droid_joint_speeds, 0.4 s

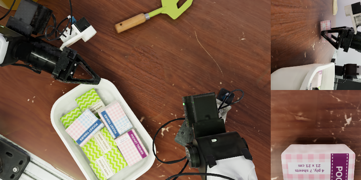R joints 39 100 59 -38 10 38, 276 -117 24, 22 -4 -97, 0 -100 4, 43. L joints 2 95 36 -14 71 -13, 262 155 75, 12 -94 -32, -3 -33 94, 4. Camera 157 -6 760, 18 10 -98, 49 -87 0

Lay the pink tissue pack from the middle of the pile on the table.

[0.00, 0.00, 0.01, -0.02, 0.00, -0.01, 0.34, 0.00, 0.00, 0.01, -0.02, 0.00, 0.01, 0.96]
